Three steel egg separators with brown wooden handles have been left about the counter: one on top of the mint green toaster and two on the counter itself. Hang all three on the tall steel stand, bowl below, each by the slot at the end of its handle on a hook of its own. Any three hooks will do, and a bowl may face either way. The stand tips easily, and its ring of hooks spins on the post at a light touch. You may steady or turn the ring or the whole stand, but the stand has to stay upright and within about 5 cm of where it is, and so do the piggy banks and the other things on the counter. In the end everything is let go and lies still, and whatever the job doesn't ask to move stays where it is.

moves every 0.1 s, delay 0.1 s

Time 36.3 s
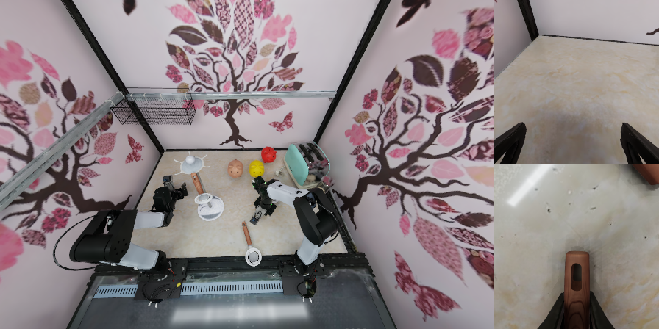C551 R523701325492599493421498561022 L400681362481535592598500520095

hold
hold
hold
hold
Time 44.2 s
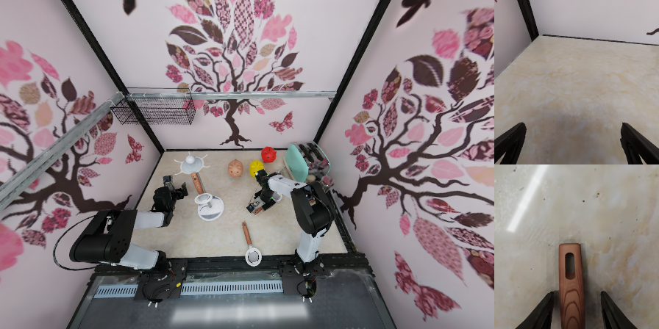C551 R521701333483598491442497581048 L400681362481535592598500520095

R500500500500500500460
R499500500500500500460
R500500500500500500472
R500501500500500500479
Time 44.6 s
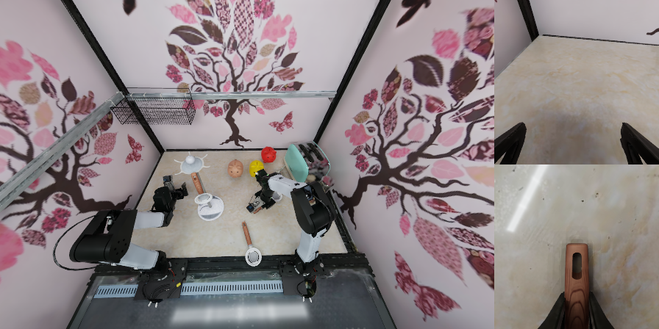C551 R521701333483598491442497581022 L400681362481535592598500520095

R500501500500500500479
R500501500500500500479
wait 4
R499488500501501501490
R499476500502503503490
R496462500503507507490
R493449500505510511490
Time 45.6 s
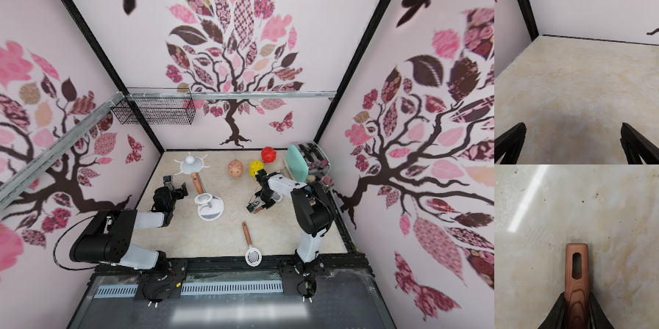C551 R521699333482598491443497582022 L400681362481535592598500520095

R488444499506512516490
R487446499506514519490
R485452498504515520490
R484456496503516521490
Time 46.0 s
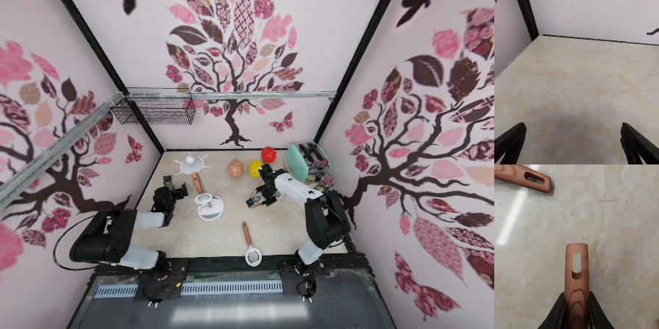C551 R517685334469595501453484587022 L400681362481535592598500520095

R483459495503516522490
R483460495503516523490
R482459498504516524490
R480458501505516525490
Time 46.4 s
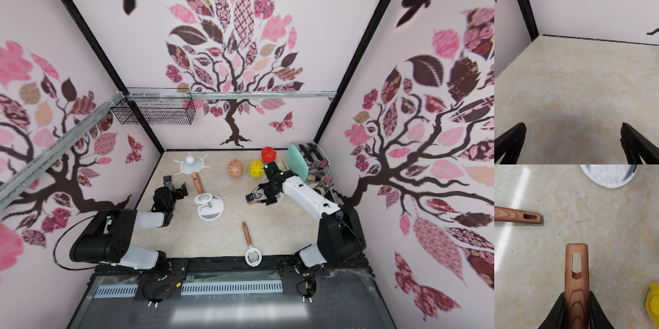C551 R513673332454588508470476592022 L400681362481535592598500520095

R479458502505515525490
R478457502504514526490
R477456503504513526490
R476455502504511527490
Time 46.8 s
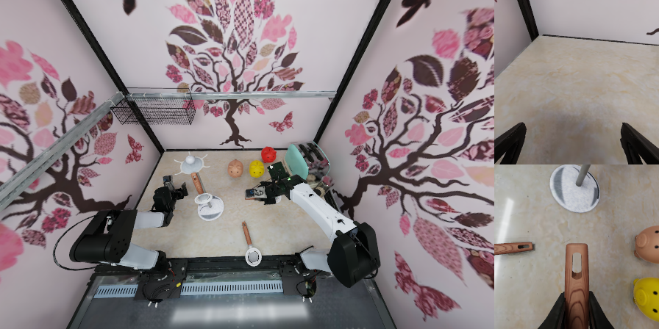C551 R509663332439577519490470595022 L400681362481535592598500520095

R476454502503510527490
R475453502503508528490
R473452501503506528490
R472452500502505529490
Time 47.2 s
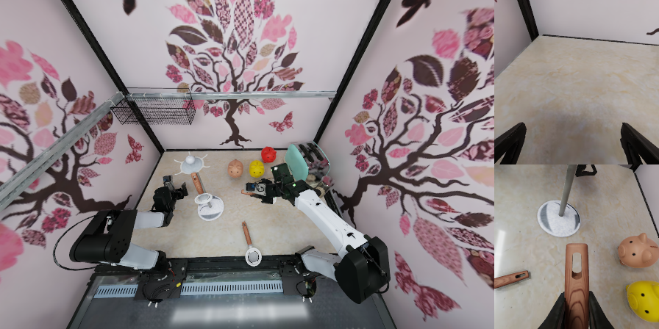C551 R503654332427563526509470595022 L400681362481535592598500520095

R471451499502503529490
R471449499502502530490
R471448499502500531490
R471446498502499531490
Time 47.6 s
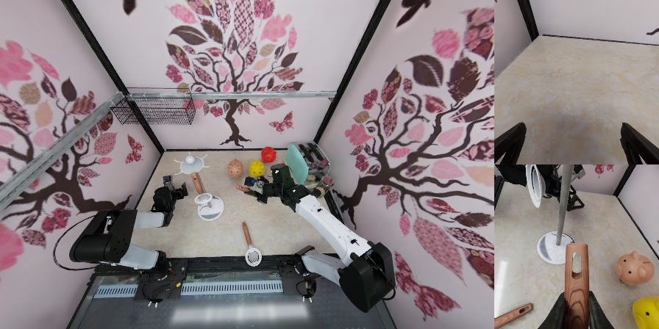C551 R496645332416547529520478595022 L400681362481535592598500520095

R472445497502498531490
R472443496503497532490
R474444496503496531490
R475445495503496531490
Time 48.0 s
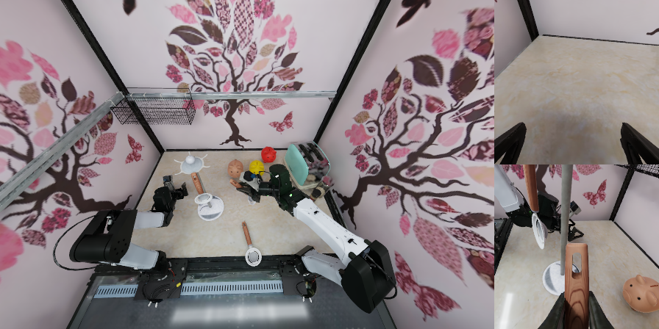C551 R488635332407526527525488596022 L400681362481535592598500520095

R476447496503496530490
R478448495503497529490
R480448495504498527490
R482448495504499524490
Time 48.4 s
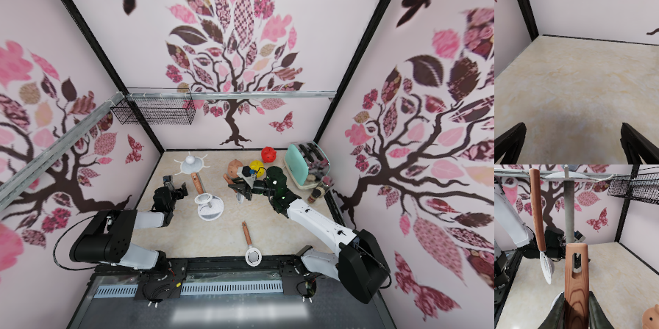C551 R479627331403506523523499597022 L400681362481535592598500520095

R487455497506500519490
R492461500506502514490
R498465502508503511490
R501466501509503509490
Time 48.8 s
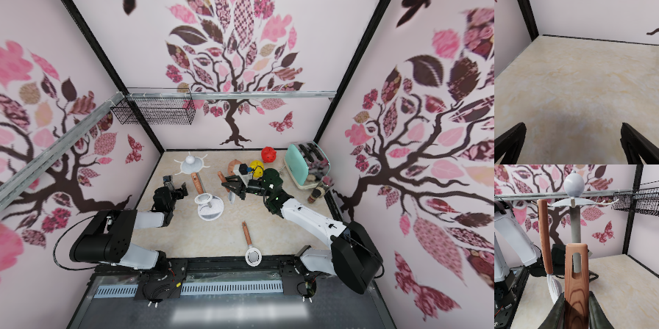C551 R474622330402497520520505598022 L400681362481535592598500520095

R502468501509503509490
R502470500509502508490
R502471500509502508490
R502471500509502508490
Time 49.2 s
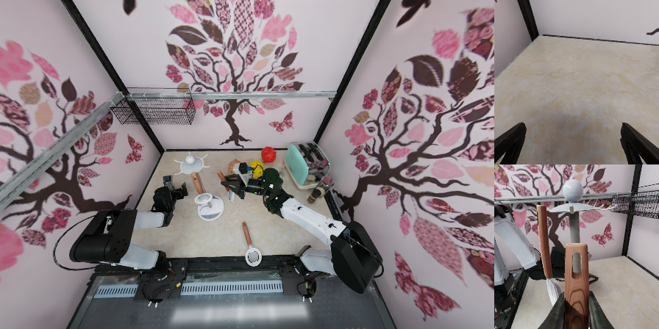C551 R474621330402495521521505598022 L400681362481535592598500520095

R502474499508502507490
R502480499506502505490
R502486498504501504490
R502490498503501502490
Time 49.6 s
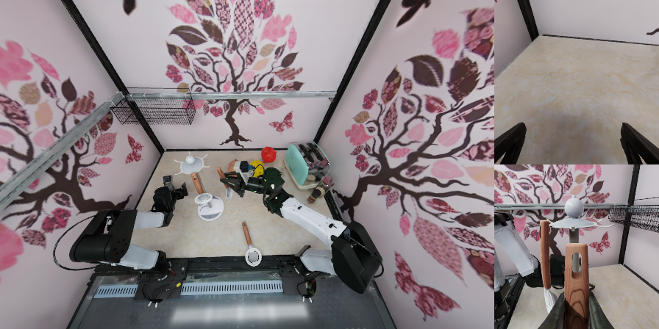C551 R474616331403489522522501598022 L400681362481535592598500520095

R502493498
R501497498
hold
R500503500
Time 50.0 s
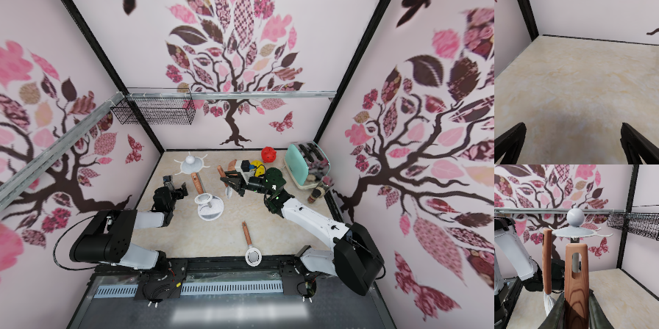C551 R475613330403487522523499597022 L400681362481535592598500520095

R500503501
R500503501
R500503501
R500503501
R500503501
R500503501
R500503501
R500503501
R500503500
R500502500
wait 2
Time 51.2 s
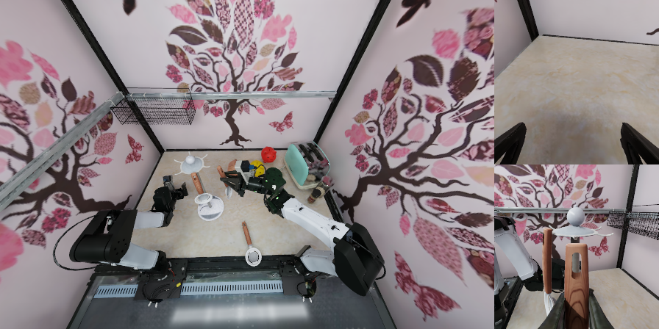C551 R474614330403487522523499597022 L400681362481535592598500520095

hold
hold
R496493501
R492485502
R489482503
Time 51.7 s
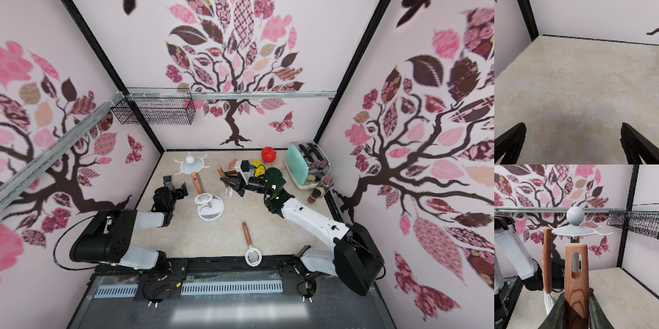C551 R474613330403488522523499597022 L400681362481535592598500520095

R486485503
R486498504
R487506506497500498490
R488507506497501499490
